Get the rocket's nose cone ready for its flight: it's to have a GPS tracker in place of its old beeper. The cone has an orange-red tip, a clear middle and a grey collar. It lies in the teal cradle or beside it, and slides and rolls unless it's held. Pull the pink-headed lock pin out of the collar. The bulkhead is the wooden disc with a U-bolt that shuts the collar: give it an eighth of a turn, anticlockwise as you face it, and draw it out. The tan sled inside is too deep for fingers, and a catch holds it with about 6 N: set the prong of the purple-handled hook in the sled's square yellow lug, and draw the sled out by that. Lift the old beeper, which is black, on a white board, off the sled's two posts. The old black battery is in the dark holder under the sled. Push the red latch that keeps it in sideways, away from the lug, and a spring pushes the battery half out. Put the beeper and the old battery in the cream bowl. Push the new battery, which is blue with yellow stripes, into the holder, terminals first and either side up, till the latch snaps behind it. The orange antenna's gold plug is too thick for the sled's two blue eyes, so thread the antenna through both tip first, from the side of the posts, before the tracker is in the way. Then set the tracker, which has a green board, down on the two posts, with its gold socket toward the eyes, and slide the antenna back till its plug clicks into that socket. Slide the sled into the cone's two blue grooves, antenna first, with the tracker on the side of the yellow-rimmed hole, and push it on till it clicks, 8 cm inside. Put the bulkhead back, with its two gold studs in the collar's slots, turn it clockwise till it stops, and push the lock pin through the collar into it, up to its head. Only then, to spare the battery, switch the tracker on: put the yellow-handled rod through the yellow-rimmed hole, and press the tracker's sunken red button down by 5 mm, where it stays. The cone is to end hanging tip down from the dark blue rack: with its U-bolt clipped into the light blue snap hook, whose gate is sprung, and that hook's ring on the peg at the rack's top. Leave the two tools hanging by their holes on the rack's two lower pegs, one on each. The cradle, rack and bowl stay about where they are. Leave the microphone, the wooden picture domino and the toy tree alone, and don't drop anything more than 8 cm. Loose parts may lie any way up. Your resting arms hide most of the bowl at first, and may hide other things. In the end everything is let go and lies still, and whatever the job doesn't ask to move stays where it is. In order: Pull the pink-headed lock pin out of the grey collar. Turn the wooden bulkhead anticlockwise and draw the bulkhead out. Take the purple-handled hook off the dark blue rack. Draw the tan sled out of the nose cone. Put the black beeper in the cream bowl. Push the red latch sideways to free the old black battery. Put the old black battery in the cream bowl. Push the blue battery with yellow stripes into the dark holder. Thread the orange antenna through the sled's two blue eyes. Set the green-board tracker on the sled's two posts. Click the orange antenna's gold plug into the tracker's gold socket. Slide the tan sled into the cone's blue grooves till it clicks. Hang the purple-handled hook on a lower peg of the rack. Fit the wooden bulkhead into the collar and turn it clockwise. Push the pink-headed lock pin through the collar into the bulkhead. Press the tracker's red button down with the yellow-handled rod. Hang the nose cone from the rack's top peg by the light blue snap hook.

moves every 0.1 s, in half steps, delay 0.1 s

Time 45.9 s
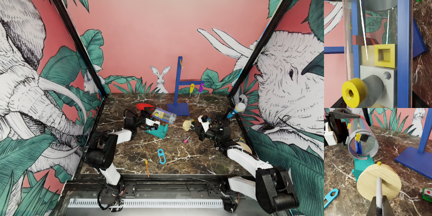C552 R551686356426535557565519573006 L493683384572517567490598485071

R530556474443518462495
R533552471445518460495
R532548470446516459495
R534548468448514458495
R535552467448512455495
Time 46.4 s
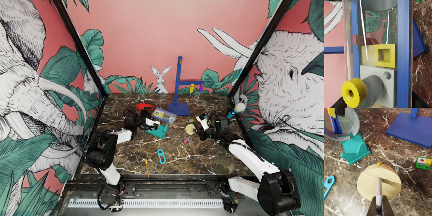C552 R556692353442564550577525558006 L493683384572517567490598485071

R537552463447510454495
R537546463448508452495
R537542463450506451495
R537538460451506450495
R540538458451504450495
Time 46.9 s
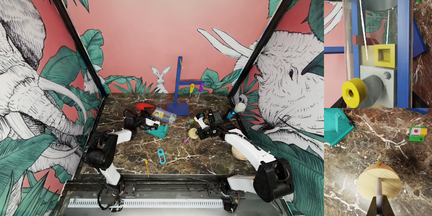C552 R560697351463587533586518547006 L493683384572517567490598485071

R542536456451502450495
R544534456453502448495
R542538456451502450495
R540540455453502451495
R533544461463502463495
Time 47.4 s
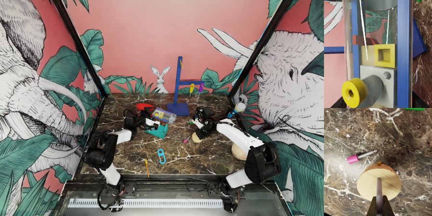C552 R564703348488599512590506543006 L493683384572517567490598485071

R527542467475502474495
R519536473483500483495
R513534475487498488495
R510536478488498489495
R509534479488498489495
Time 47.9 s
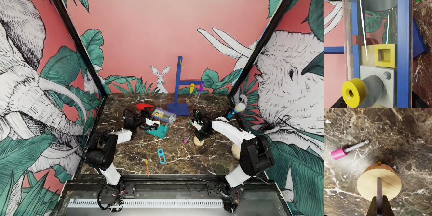C552 R567708346497600504591501541006 L493683384572517567490598485071

R507534481488498489495
R507534481488496492495
R509530479488496492495
R507524478486498493495
R504518478486498496495
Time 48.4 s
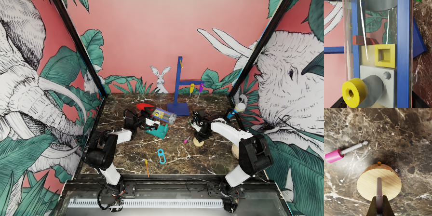C552 R567712346498600505591500541006 L493683384572517567490598485071

R506518476486498496495
R508518475485498495495
R508516475485496495495
R506516476485496495495
R506516476486496493495
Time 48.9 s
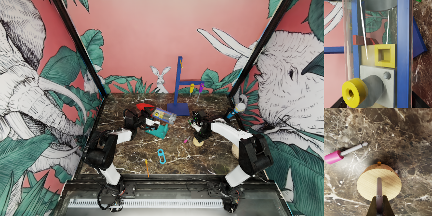C552 R567712346498600505591500541006 L493683384572517567490598485071

R506514476486496493495
R506506479489498496495
R505502485492498497495
R505502488495498497495
R505502488495498497495
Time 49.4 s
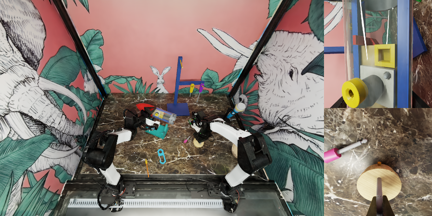C552 R567713345499600502591500541006 L493683384572517567490598485071

R502502493
hold
hold
hold
R498500501500500500529
R498500501500500500529
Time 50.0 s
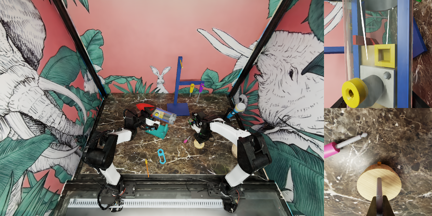C552 R568714344500600499591501542009 L493683384572517567490598485071

R498500501501500502522
R498498507
R498496507
R498496507
R500496506
R501496504
R501496504
R500496503
R500496503
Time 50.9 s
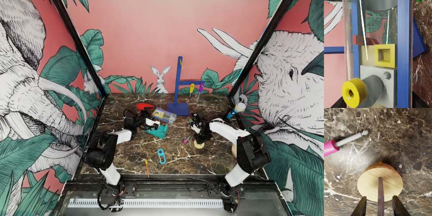C552 R568714343500600498591501542034 L493683384572517567490598485071

hold
hold
hold
hold
hold
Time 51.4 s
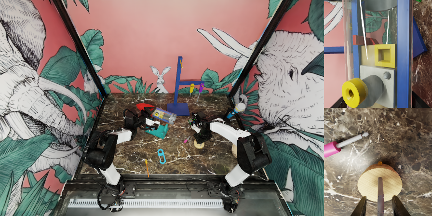C552 R567714343500600499591501542034 L493683384572517567490598485071

hold
R504454499500496497500
R509406498500492497500
R510378515510498499514
R511372528515502503514
R518406542524510503508
R521434555528514505500
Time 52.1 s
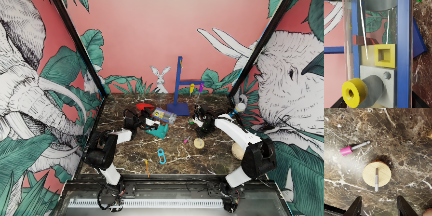C552 R567696348497600508590500543047 L493683384572517567490598485071

R522448571536516506500
R517444591545516509500
R512434606553518510500
R509428614557518511500
R508428617559520513500
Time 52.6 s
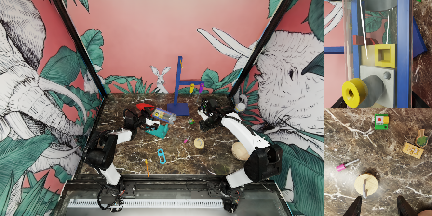C552 R571688358494596527594496535047 L493683384572517567490598485071

R510428618560520514500
R507440597549518511500
R507442597549518511500
R508446598550520512500
R510456582540518510500
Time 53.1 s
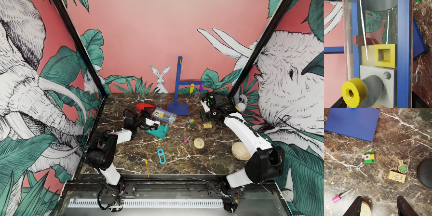C552 R573680375491583555597494525047 L493683384572517567490598485071

R511456586542518512500
R512450593545518512500
R511460580538516510500
R512458587542518512500
R513454595545518512500
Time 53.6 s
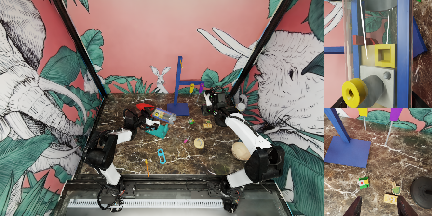C552 R574673386492571570598495517047 L493683384572517567490598485071

R513446607551520514500
R517434615556522515500
R512440606549518514500
R509446593542514512500
R507450579535510510500
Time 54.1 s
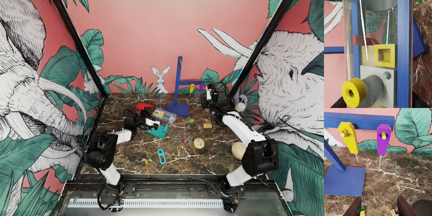C552 R576668400495553585600497508047 L493683384572517567490598485071

R505448561529508509500
R503458550524508506500
R501470544518506506500
R498484541512506505500
R499492538510504505500
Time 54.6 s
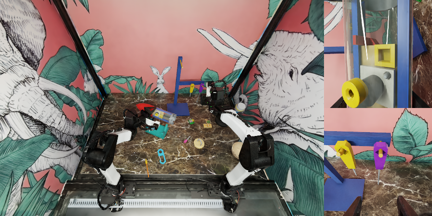C552 R576666407495546589600499506047 L493683384572517567490598485071

R497490537510504505500
R497488537511504504500
R497486537511504504500
R498484534511504504500
R499480530511504504500
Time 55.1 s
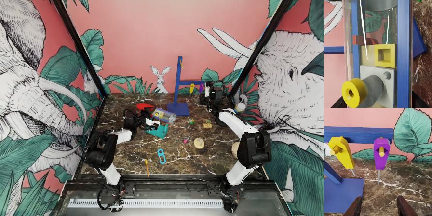C552 R576670409495548588600499506047 L493683384572517567490598485071

R499476527512504505500
R499474527512504505500
R499476527512504505500
R499476527512504505500
R500480521511504504500
R500486513507502502500
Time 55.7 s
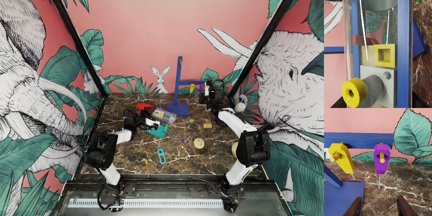C552 R576668412495545589600500506047 L493683384572517567490598485071

R501492507
R500496503
hold
R502504499
R502506499
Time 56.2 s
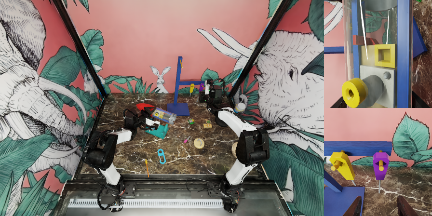C552 R576666413496542591600501505047 L493683384572517567490598485071

R502504499
R502504499
R502504499
hold
R502504499
R502504499
R499504498
hold
R499504498
R499504498
R499504498
hold
R497512521
R496520541502498499500
R494516539
R497512539
R499496538507496499500
R499484538510496499500
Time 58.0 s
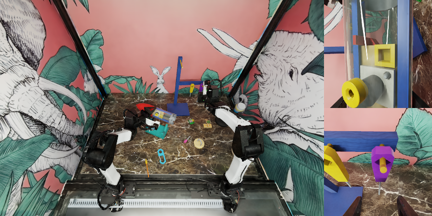C552 R575673418496546589600500504047 L493683384572517567490598485071

R499488535508496501500
R496492530506496500500
R495492528506496500500
R494492524506498500500
R494494521506498500500
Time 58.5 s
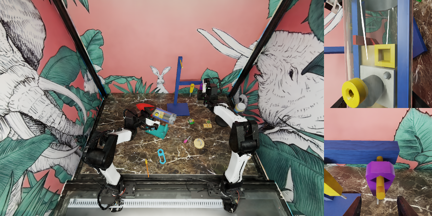C552 R576674424497545589600499504047 L493683384572517567490598485071

R494494521506498500500
R497494521
R500490518507500502500
R500488516507500502500
R499484511507500502500
